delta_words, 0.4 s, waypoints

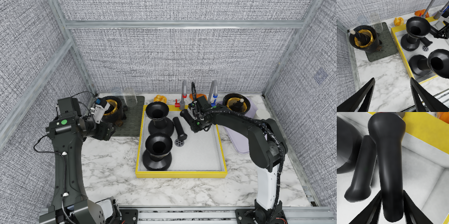R 144 795 558, -19 91 36, 89 0 45, 40. L -257 603 422, 24 77 59, 93 -2 -36, 72. Camera 862, 0 77 64, 100 0 0

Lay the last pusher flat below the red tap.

R right 1 down 1 near 2 tipaway 0 close 40 L tipaway 0 open 1
